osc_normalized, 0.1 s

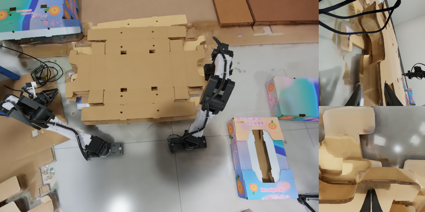R 350 -376 104, 7 4 -100, -100 1 -7, 0. L 328 482 100, 73 -63 -27, -6 -45 89, 33. Camera -151 -29 1017, 36 -6 -93, -8 -100 3

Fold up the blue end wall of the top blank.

[0.001, -0.017, 0.000, 0.000, 0.000, 0.000, 1.00, 0.000, 0.000, 0.000, 0.000, 0.000, 0.000, 0.30]
